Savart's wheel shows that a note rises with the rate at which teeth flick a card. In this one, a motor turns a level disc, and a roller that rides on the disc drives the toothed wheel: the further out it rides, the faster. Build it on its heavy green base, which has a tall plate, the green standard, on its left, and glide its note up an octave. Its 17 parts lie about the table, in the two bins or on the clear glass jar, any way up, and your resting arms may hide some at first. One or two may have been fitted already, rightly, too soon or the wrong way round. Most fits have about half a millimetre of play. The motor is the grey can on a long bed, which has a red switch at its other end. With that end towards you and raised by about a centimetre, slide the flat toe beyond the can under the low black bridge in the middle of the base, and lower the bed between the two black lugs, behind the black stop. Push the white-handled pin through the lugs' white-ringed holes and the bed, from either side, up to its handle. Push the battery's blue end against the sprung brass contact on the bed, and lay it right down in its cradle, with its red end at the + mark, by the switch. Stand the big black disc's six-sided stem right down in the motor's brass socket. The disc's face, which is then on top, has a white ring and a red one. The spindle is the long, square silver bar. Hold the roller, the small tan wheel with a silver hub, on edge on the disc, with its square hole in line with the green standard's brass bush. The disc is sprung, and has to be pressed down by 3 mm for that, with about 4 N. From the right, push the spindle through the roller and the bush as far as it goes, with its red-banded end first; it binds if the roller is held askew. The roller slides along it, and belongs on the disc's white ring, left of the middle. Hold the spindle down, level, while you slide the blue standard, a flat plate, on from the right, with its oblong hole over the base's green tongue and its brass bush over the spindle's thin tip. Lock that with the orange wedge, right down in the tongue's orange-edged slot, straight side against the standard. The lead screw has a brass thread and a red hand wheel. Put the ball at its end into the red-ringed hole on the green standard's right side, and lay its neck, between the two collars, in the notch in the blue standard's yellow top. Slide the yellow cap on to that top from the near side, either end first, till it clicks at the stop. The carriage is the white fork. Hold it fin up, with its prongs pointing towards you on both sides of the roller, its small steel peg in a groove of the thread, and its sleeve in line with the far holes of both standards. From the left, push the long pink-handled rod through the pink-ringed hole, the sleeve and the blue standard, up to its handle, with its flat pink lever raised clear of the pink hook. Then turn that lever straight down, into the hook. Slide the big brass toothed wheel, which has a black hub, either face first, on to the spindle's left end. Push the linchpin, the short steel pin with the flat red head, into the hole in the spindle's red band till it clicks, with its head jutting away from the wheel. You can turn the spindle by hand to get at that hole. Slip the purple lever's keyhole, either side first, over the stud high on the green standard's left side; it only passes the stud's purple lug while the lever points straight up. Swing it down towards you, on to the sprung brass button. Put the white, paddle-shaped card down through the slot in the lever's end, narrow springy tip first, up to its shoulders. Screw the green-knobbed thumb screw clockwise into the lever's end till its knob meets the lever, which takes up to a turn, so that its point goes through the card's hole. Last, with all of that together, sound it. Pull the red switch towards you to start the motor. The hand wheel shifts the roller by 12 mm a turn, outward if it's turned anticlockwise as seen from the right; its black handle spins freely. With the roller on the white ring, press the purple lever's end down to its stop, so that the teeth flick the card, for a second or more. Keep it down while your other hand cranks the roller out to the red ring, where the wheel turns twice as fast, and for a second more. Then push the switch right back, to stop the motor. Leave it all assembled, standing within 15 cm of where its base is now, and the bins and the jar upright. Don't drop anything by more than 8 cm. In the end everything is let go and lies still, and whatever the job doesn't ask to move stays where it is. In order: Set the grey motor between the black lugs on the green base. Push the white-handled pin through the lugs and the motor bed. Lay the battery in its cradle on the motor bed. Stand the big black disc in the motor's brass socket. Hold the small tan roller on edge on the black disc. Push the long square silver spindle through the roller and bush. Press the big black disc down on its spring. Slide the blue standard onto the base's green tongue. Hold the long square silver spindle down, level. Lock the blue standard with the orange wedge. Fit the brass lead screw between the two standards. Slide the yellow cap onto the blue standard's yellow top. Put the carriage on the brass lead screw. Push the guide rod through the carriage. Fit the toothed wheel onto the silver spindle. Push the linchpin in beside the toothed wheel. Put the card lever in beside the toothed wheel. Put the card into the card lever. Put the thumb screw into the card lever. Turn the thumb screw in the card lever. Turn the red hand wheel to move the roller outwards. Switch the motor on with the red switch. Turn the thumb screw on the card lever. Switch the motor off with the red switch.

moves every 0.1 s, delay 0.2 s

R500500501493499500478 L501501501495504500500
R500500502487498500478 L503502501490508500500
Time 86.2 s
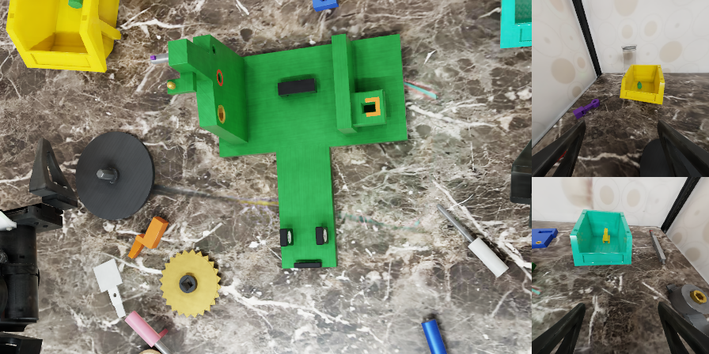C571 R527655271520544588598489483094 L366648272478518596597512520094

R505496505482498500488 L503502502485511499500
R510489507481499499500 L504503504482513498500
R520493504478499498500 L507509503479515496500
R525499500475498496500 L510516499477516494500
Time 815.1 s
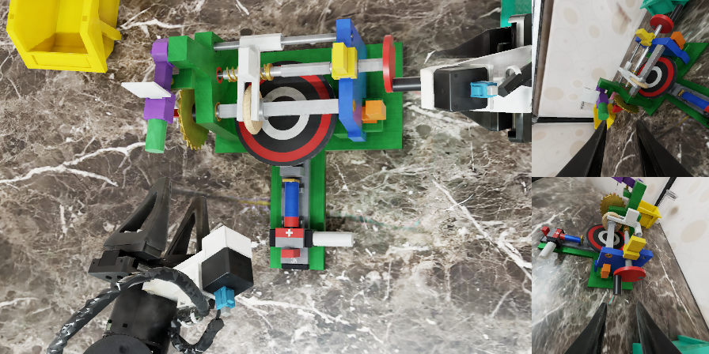C571 R495644281416550521505468595039 L433631259510538592546580462039

R501501496495500504500 L509520494485489483500
R501503497495500503500 L508520493485489483500
R500502498497500501500 L508522492484488484500
L507522491484487484500
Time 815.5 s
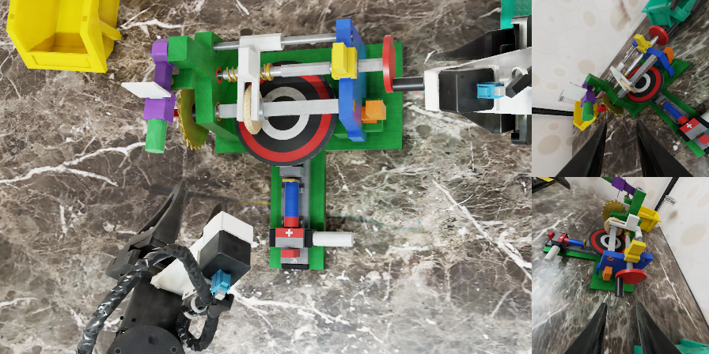C571 R495644280414548519505470595039 L437634257511547587565563458039

L508523490484487485500
L507524488484486486500
L507525487484486487500
L507525486484485487500
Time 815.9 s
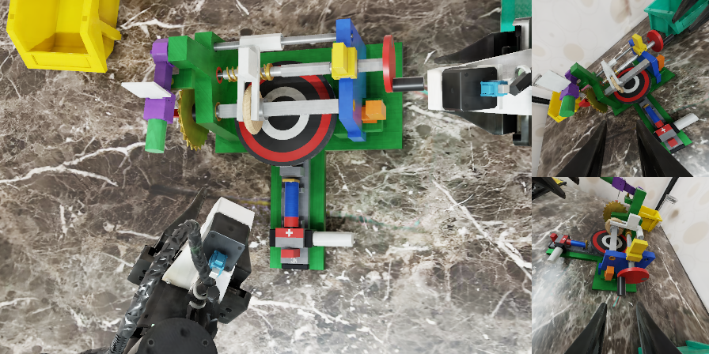C571 R495644280414547518505473596039 L442638255512557581581541459039

L506526484484484488500
L505526483484483489500
L504527480483482490500
L503528479483481491500
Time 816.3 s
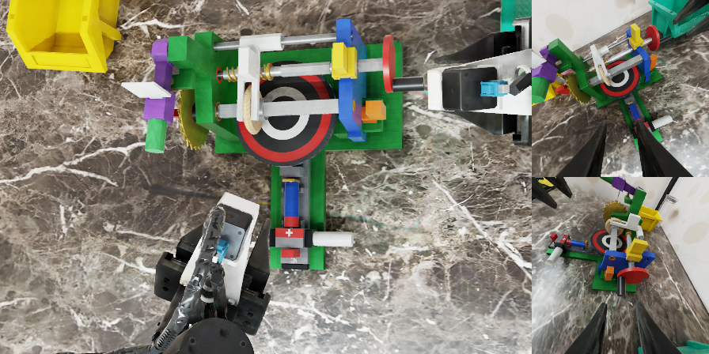C571 R495644280414547518505473596039 L446642252512565575590524465039

L501529477484481493500
L498528477485482495500
L495526479487485498500
L493522482489487500500
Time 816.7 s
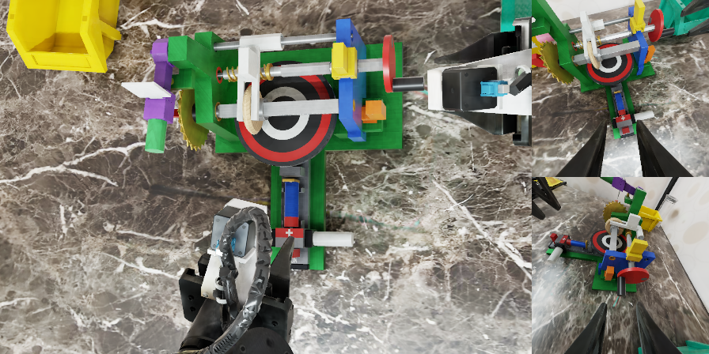C571 R495644280414547518505473596039 L450648246511573567597507477039

L492519485491488502500
L491517487493490503500
L491516488494492504500
L490515489494493505500
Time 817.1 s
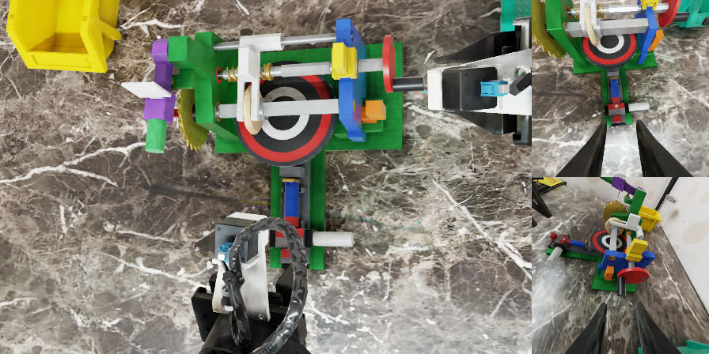C571 R495644280414547518505472596039 L451652241508578561599498489039

L490515489494493506500
L491515489494494506500
L490514491495495507500
L489512494496497507500
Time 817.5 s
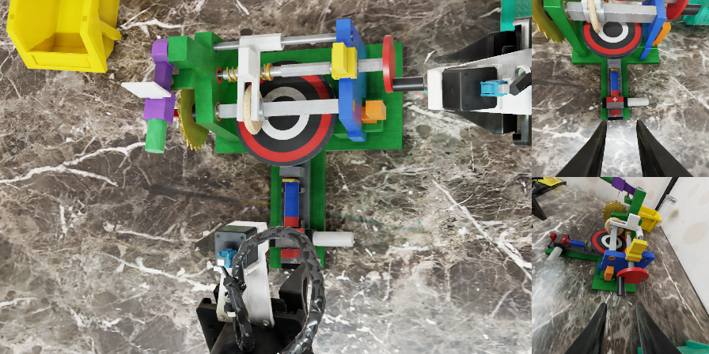C571 R495644280414547518505472596039 L452654238506581559600495496039

L488510496497498508500
L489509497497499508500
L489509497498499508500
L489508497498499508500
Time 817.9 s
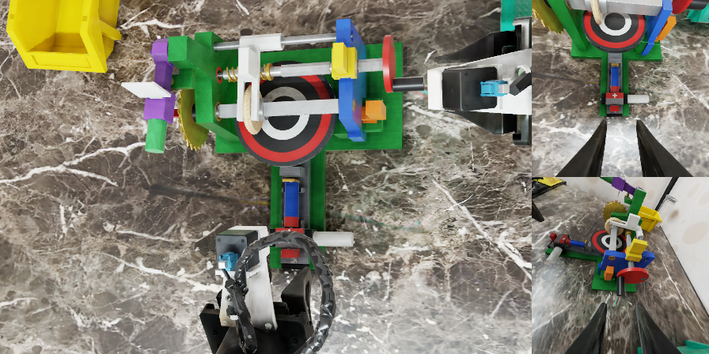C571 R495644280414547518505472596039 L452655237506582558600494498039

L489508498498500507500
L492504499499500505500
L495501500500500503500
L497500501
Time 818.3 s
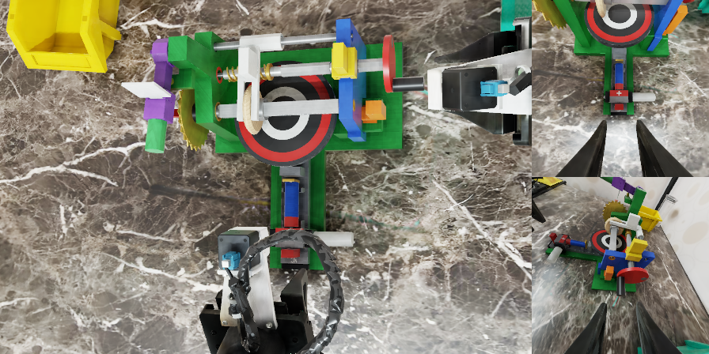C571 R495644280414547518505472596039 L450657236502583556600499499039

L498500502
L499499502
hold
hold
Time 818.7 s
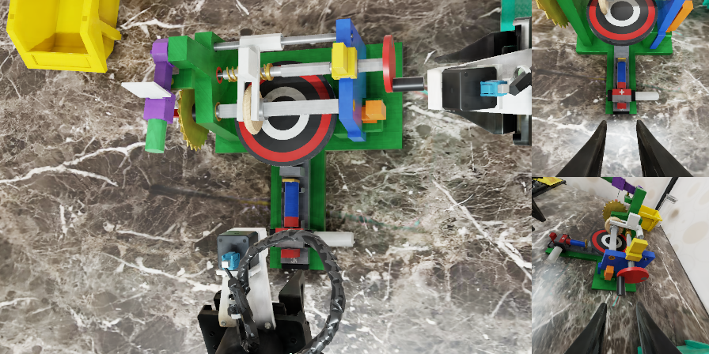C571 R495644280414548518505472596039 L449657236501583556600500499039

hold
hold
hold
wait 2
R495503500 L500504503
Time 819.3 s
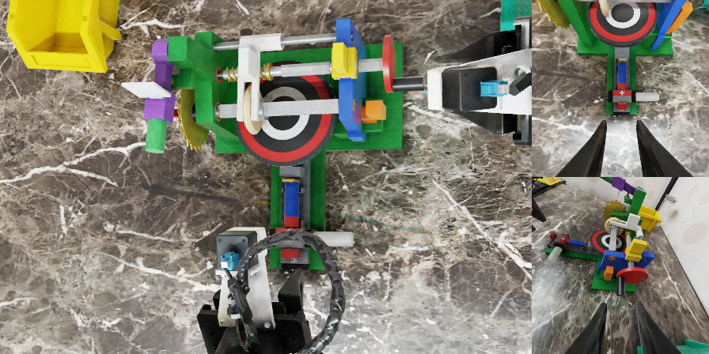C571 R495644280414547518505472596039 L449657236500583556600501499039

R489506501499501501500 L500508506
R491506501 L501508505
R488509499 L501510506
R487511498 L500510506
R487513497 L499510507
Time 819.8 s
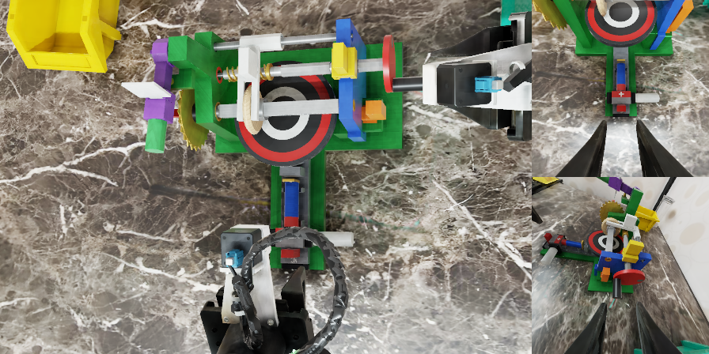C571 R493644282414547520506470595039 L450658237500583556600501498039

R490511496 L499509505
R491511497 L498510504
R492511497 L498511503
R490512496 L498512504
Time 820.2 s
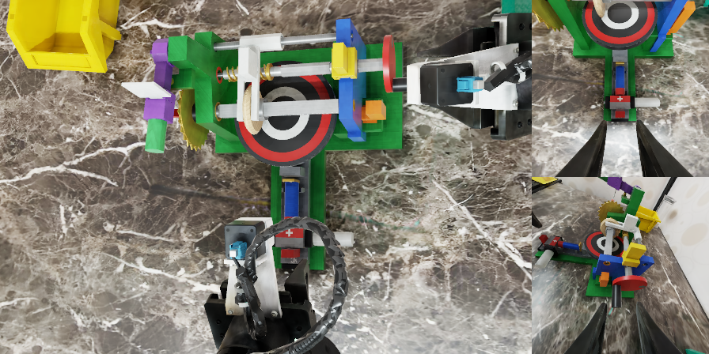C571 R490645282414547520507471596039 L450659239501582557600501498039

R489513496 L497512505
R491511496 L498511504
R494510496 L498509502
R497510496 L498507500
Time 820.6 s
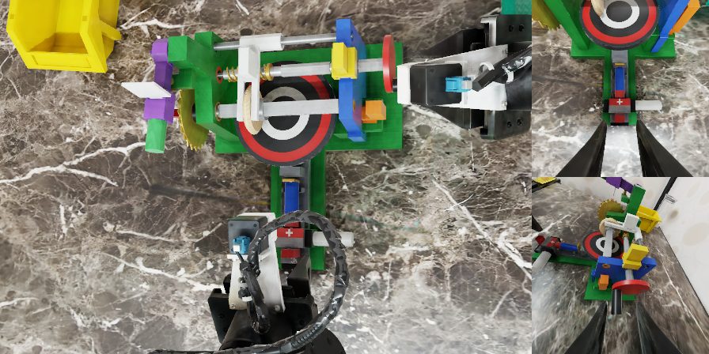C571 R488646282414547520507471596039 L450660240500582557600501498039

R498510495 L498507499
R498510495 L498507499
R498510495 L498505499
R498509495 L500504499
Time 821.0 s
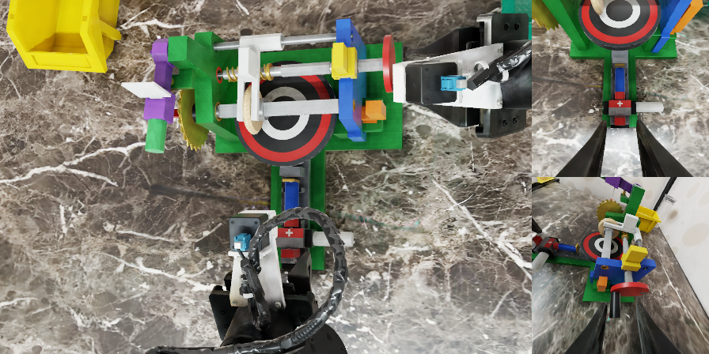C571 R488646282414547520507471595039 L450661240500582557600501498039

R498506497 L500502499
R499505498 L501502498
R499503500
R500503500
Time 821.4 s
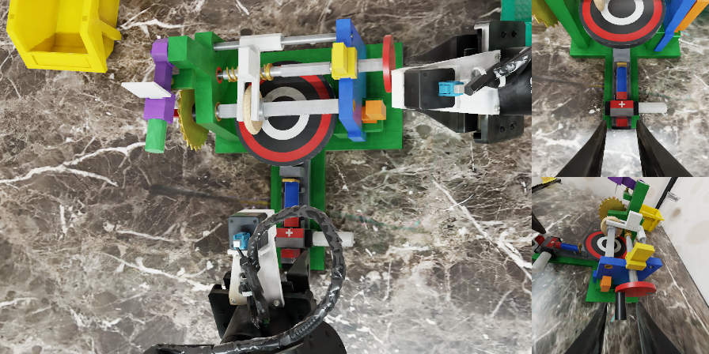C571 R487648281414547519506472596039 L450662240500582557600501498039

R500503500
R500502500
R500503500
R500502500
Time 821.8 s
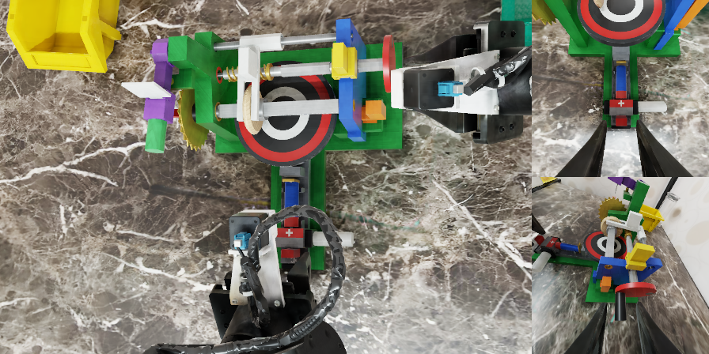C571 R487648281414547519507472596039 L450662240501583556600501498039

R500502500
R500502500
R500502500
R500502500
R500502500
R500502500
R500502500
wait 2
R500500500500499500460 L500500500501500501460
R500500500500500500460 L500500500501500501460
R500499501501500500482 L500500500501500501483
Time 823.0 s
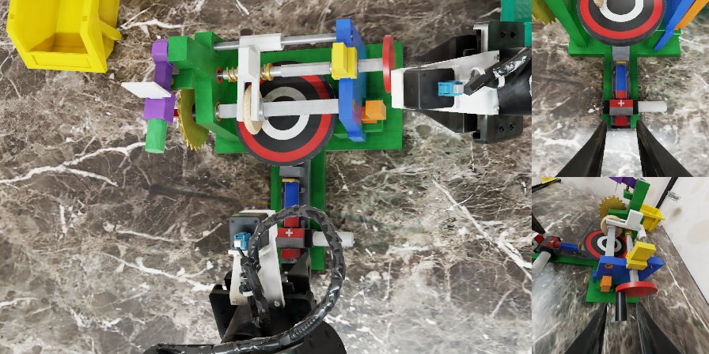C571 R487648281414547519507473596018 L450663240501583556600501498018

R500498501501500500487 L499500501500500500487
R500498500501500500487 L499499501501500500487
R500498500501500500487 L500499501501500500487
hold
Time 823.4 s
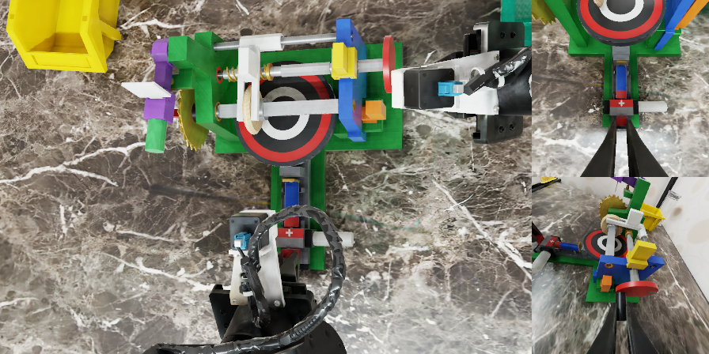C571 R487649281414547519506473596013 L450663240500583556600501498013

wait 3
L500499498
L500500495
L499500494
L499500491
L499500488
L499500487
L500499488
L500499488497501500490
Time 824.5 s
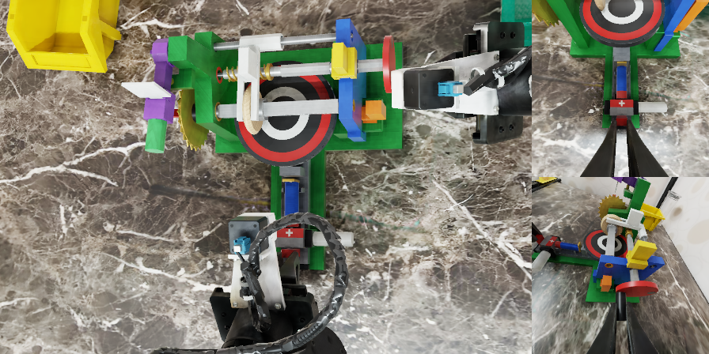C571 R487649281414547519506473596013 L450663240500581559600501499013

L500500488496501500490
L500499488496501500490
L500499488496501500490
L500500488496501500490
L500499489497501500490
L500499492497501500490
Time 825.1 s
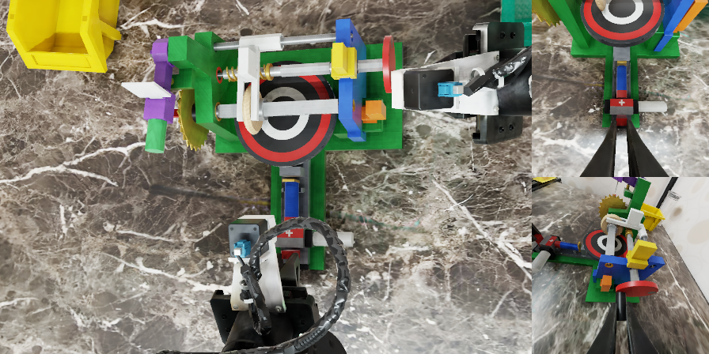C571 R487649281414547519506473596013 L450663239500581559600501499014

L499499497497501499490
L499499497
L499499497
L499499497
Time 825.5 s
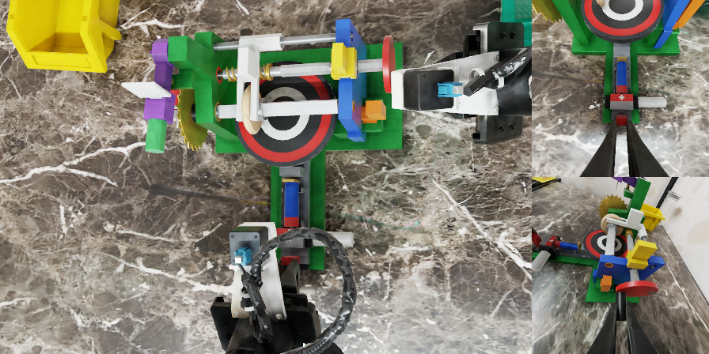C571 R487649281414547519506473596013 L450662238499581559600501499014

L499499497
L499499497
L499499497
L499499497
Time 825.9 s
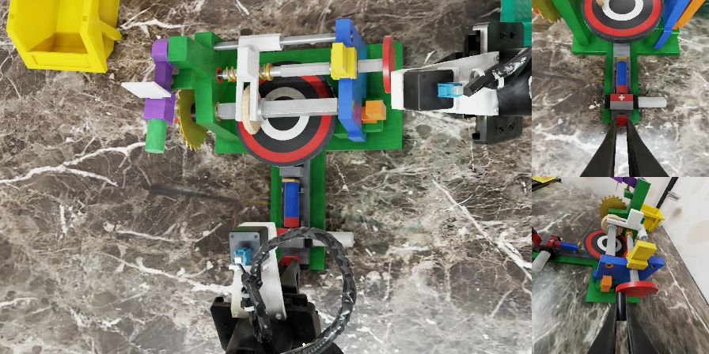C571 R487649281414547519506472596013 L450662238499581559600501499014

L499499497
L499499497
L499499500497501500514
L499499503497501500513
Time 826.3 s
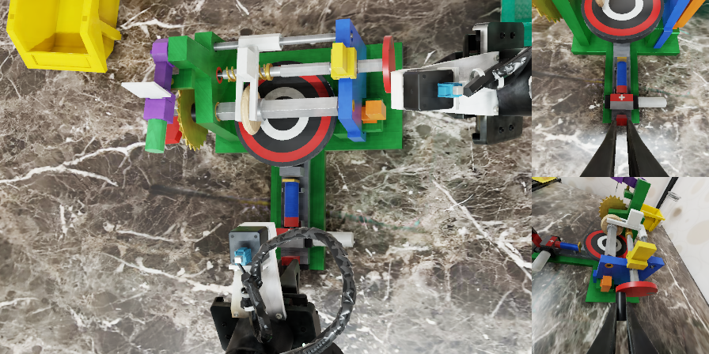C571 R487649281414547519506472596013 L450662238499581559600501499014

L499499503497501500511
L502495509
L504493512503499497500
L504492513505499497500
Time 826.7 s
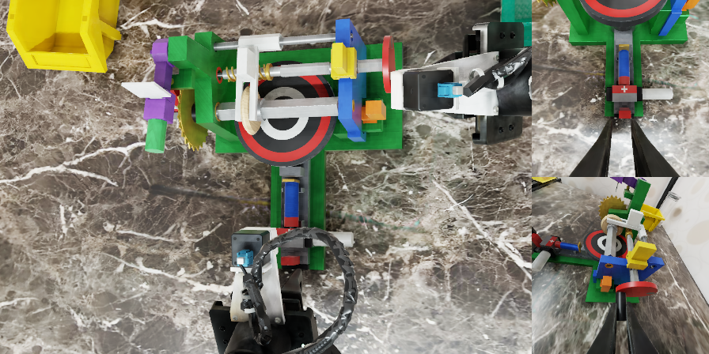C571 R487649281414547519506472596013 L449664235498584554600503498026

L505492514505499497500
L504491515505499497500
L504492513505499497500
L504492512505499497500
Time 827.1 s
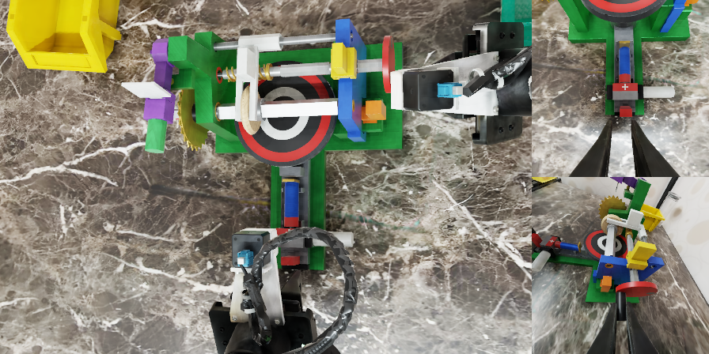C571 R487649281414547519506472596013 L448665235498585553600504498026

L504493510504500498500
L503494507503500499500
L502495505
L501496503
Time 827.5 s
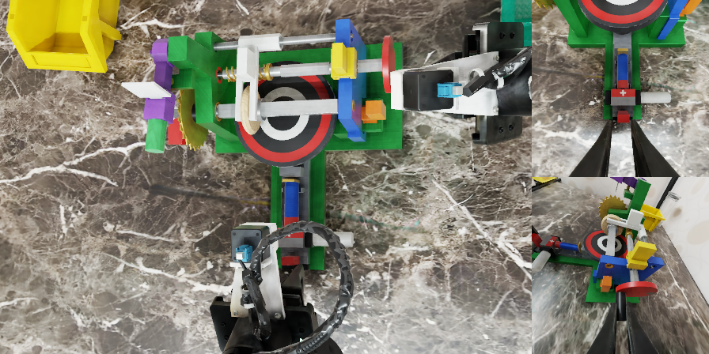C571 R487649281414547519506472596013 L449664237500583555600502498026

L500498501
hold
hold
hold
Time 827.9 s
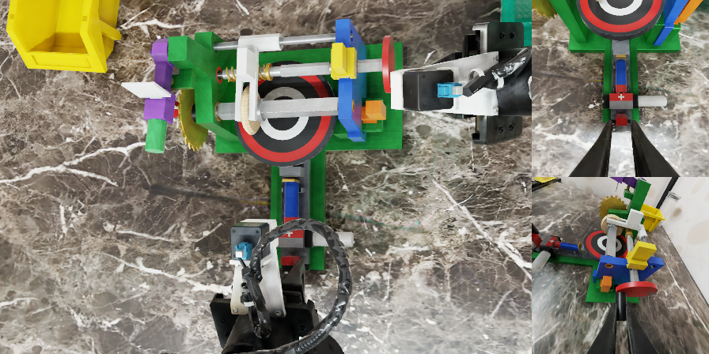C571 R487649281414547519506472596013 L450663238500583556600501498026

hold
hold
hold
hold
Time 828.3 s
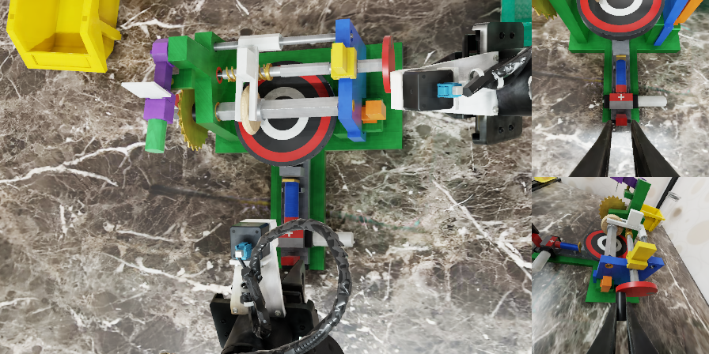C571 R487649281414547519506472596013 L450663238500583556600501498026

hold
hold
hold
hold
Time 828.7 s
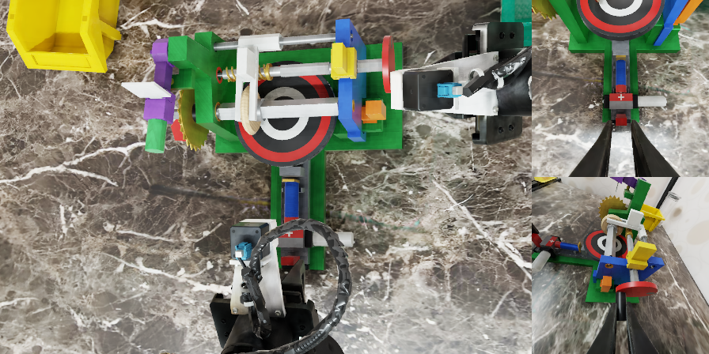C571 R487649281414547519506472596013 L450663238500583556600501498026

hold
hold
hold
hold
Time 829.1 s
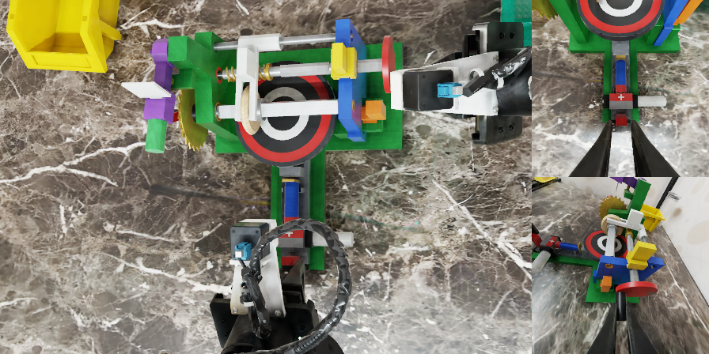C571 R487649281414547519506472596013 L450663238500583556600501498026

hold
hold
hold
hold
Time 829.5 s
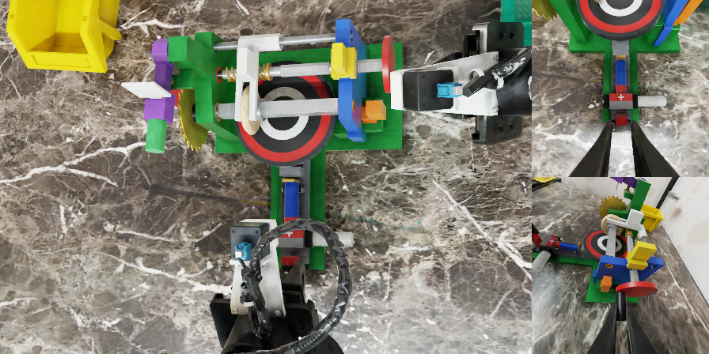C571 R487649281414547519506472596013 L450663238500583556600501498026

hold
hold
hold
hold
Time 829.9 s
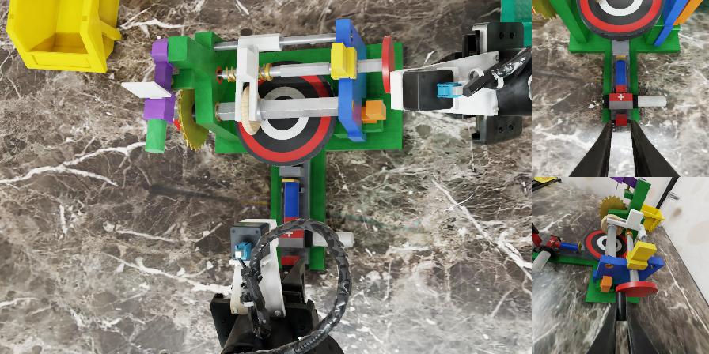C571 R487649281414547519506472596013 L450663238500583556600501498026

hold
hold
hold
hold
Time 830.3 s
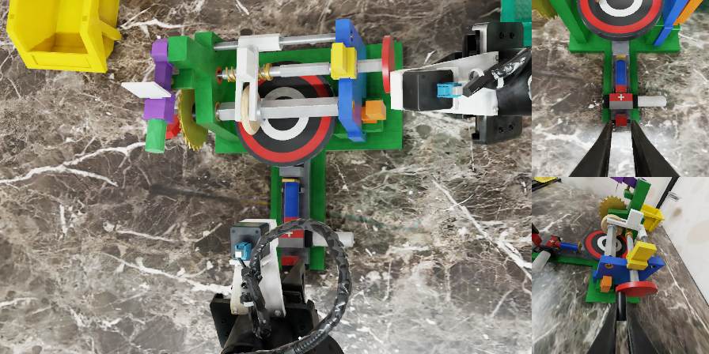C571 R487649281414547519506472596013 L450663238500583556600501498026

hold
hold
hold
hold
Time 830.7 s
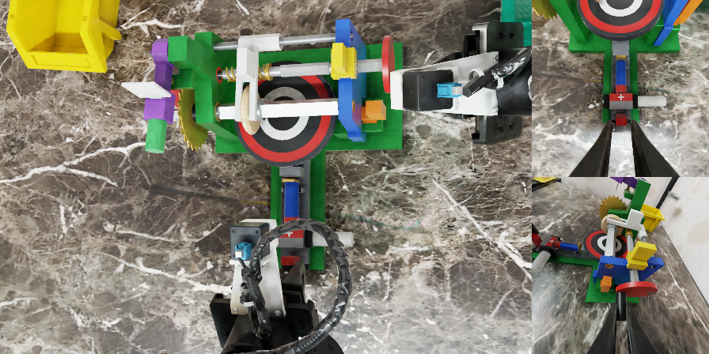C571 R487649281414547519506472596013 L450663238500583556600501498026

hold
L500494496
L500488491
L501483487
L500480485
L498484496496503501500
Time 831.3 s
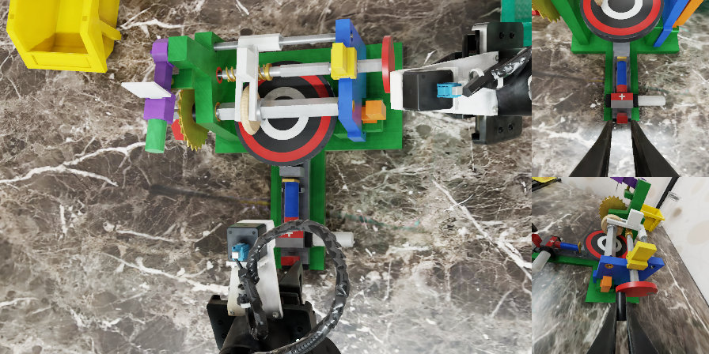C571 R487649281414547519506472596013 L450660237500583556600501498026

L494487509491506502500
L493482526492507500500
L493475535495507498500
L494469536500507498474
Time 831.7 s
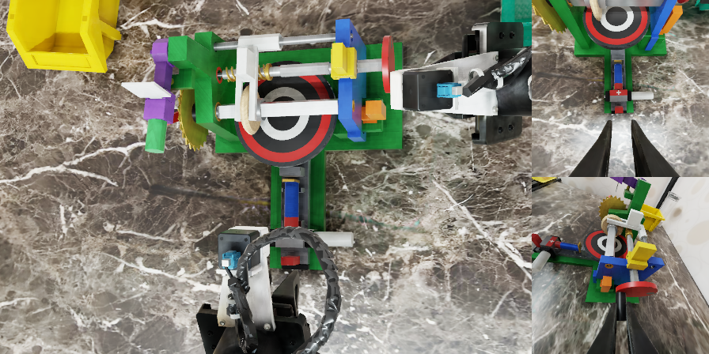C571 R487649281414547519506472596013 L450653239503585553600499496026

L495465535503506497474
L490465534504504499491
L485465534505502499500
L479465532506501501500
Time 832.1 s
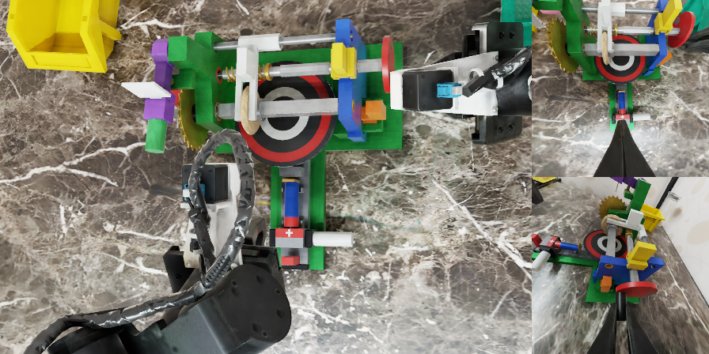C571 R487649281414547519506472596013 L447642252507583555600495494000

L476464531506500501500
L473466527505499503500
L472468525505498503500
L469473520503498505500
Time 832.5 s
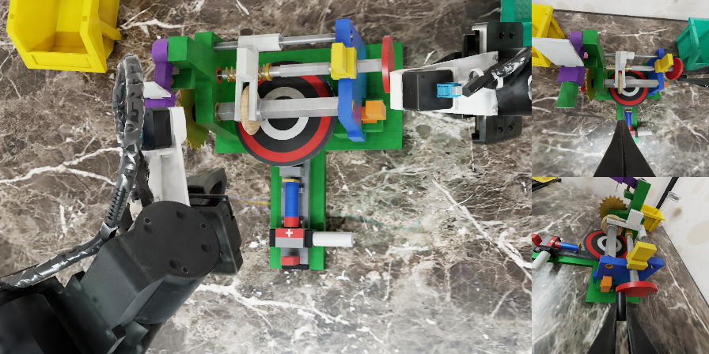C571 R487649281414547519506472596013 L441631262507580560600494497000

L467477517502498506500
L470487514496501506500
L476496511491503506500
L485503506490504504500
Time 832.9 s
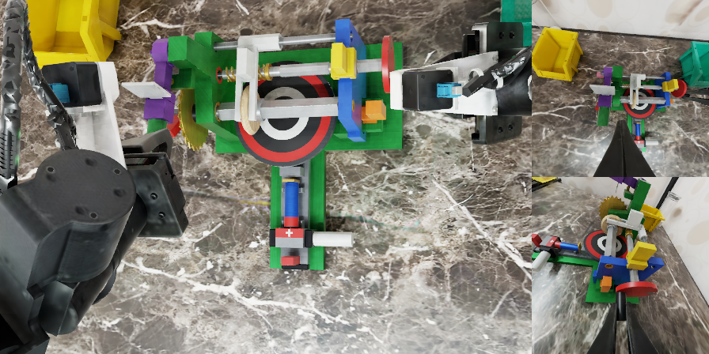C571 R487649281414547519506472596013 L431622270502578563600496501000

L496514504491505503500
L503526503492505504500
L506529505493504503500
L505525506495503502500
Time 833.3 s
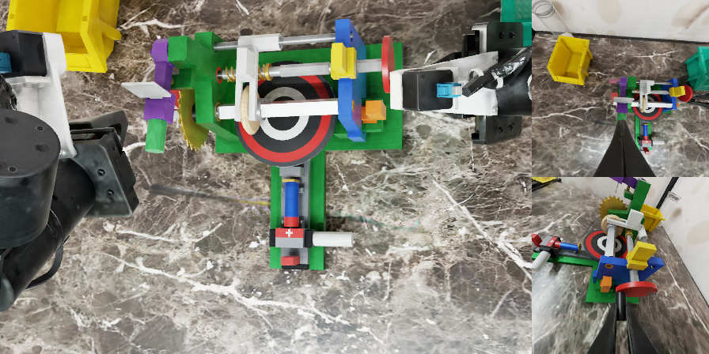C571 R487648281414547519506472596013 L425617273501580560600499500000

L504523507496502501500
L504524508497501501500
L504525509497501501500
L505526510497501501500
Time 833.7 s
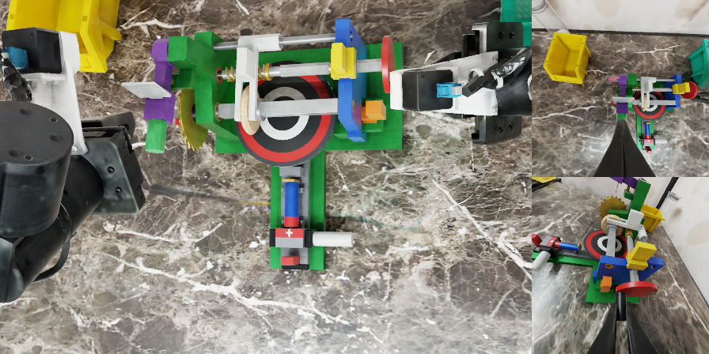C571 R487648281414547519506472596013 L425619273500581559600500499000

L505523509497501501500
L505521508497502501500
L505519506497502501500
L505518506
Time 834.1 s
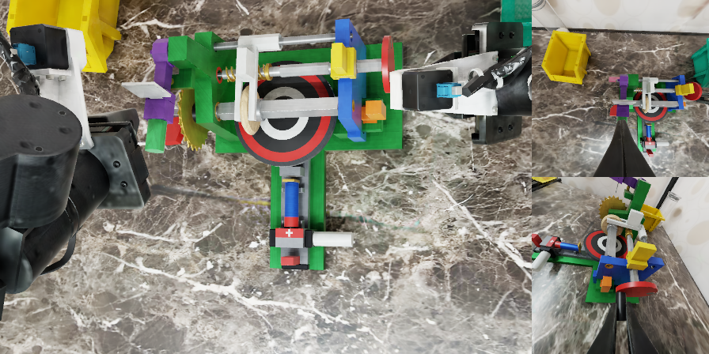C571 R487648281414547519506472596013 L425621274500581558600500500000

L505518506
L505518506
L504516505
L502510502
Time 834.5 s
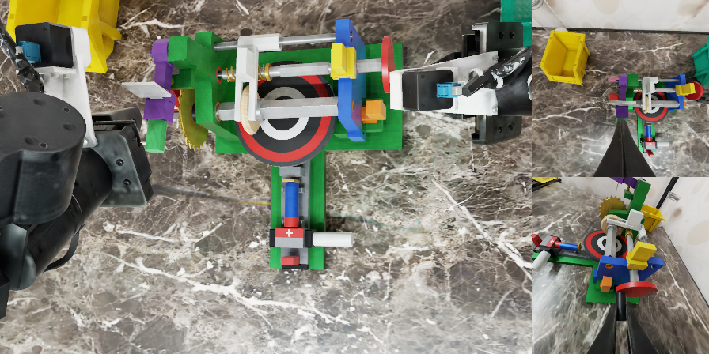C571 R487648281414547519506472596013 L426622275500582557600501499000

L501503501
hold
hold
hold
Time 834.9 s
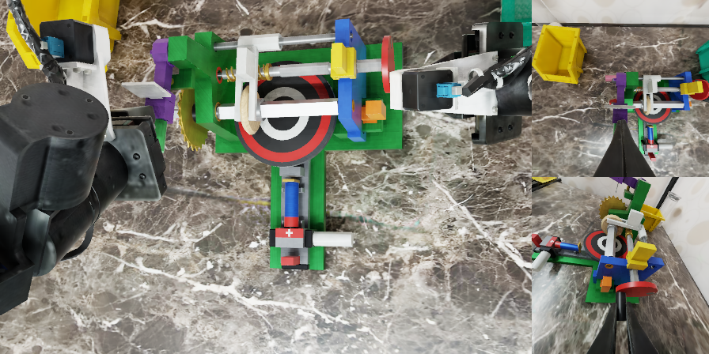C571 R487648281414547519506472596013 L427626275500583556600501498000

hold
hold
hold
hold
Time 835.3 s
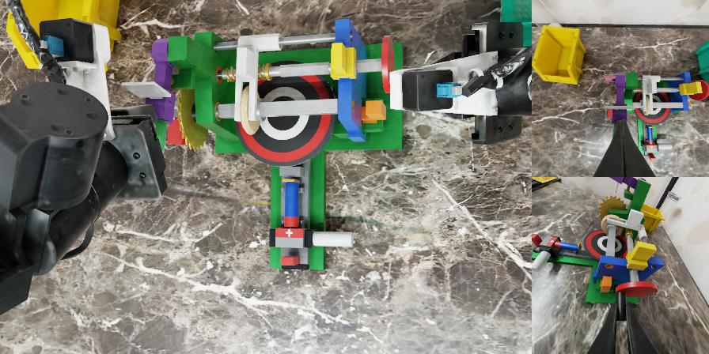C571 R487648281414547519506472596013 L427626276500583556600501498000

hold
hold
hold
hold
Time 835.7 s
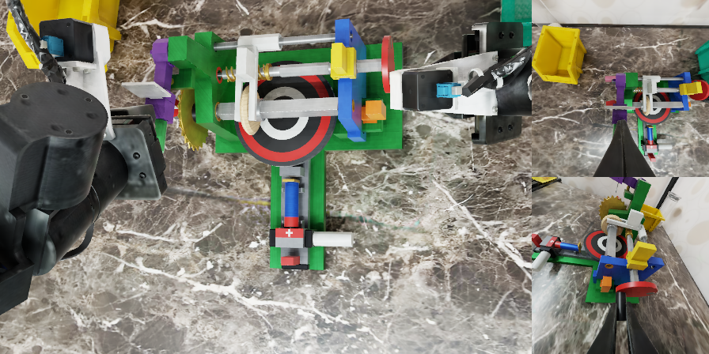C571 R487648281414547519506472596013 L427626276500583556600501498000

hold
hold
hold
hold
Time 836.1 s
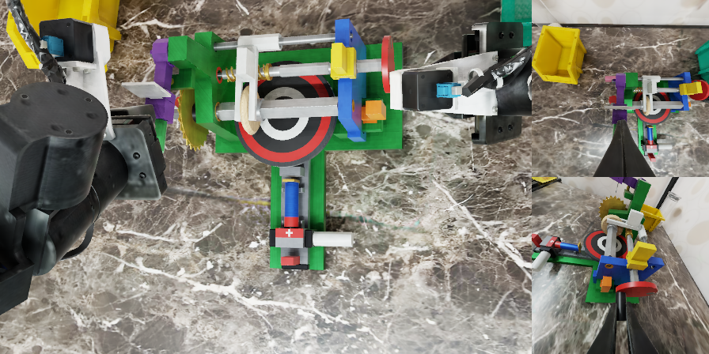C571 R487648281414547519506472596013 L427626276500583556600501498000

hold
hold
hold
hold
